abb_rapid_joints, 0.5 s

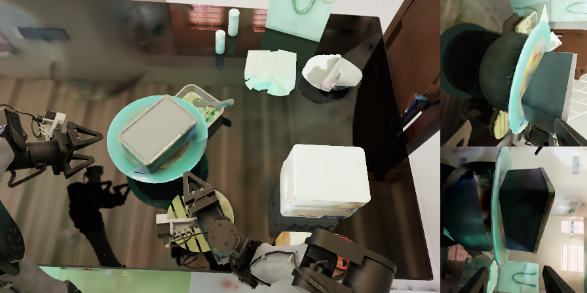R joints 65 112 43 64 34 -88, 286 78 140, 86 50 -9, 7 6 100, 60. L joints 24 105 71 -50 61 -8, 369 319 132, 40 -77 -50, 25 -43 87, 91. Camera 7 13 903, 44 0 -90, 3 -100 2
T_ROB_R: MoveAbsJ [64.7,111.7,42.6,64.3,33.7,-88.3], vmax, fine, tool0;
T_ROB_R: g_MoveTo 60.0;
T_ROB_L: MoveAbsJ [24.3,105.0,71.0,-49.8,61.0,-7.6], vmax, fine, tool0;
T_ROB_L: g_MoveTo 91.0;

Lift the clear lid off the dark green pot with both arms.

T_ROB_R: MoveAbsJ [62.5,116.9,45.3,66.2,31.6,-88.5], vmax, fine, tool0;
T_ROB_R: g_MoveTo 60.4;
T_ROB_L: MoveAbsJ [21.1,104.7,66.9,-40.1,60.5,-14.5], vmax, fine, tool0;
T_ROB_L: g_MoveTo 50.4;
